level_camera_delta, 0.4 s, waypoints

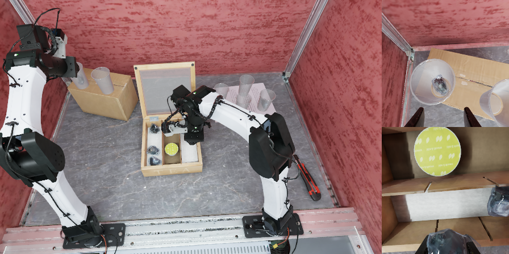R -1 720 420, -10 99 2, -1 -2 100, 32. L -434 528 605, -8 70 71, 100 8 4, 41. Camera 821, -1 83 55, 100 1 0

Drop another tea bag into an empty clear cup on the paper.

R572470568511534517468 L573526424481549515501
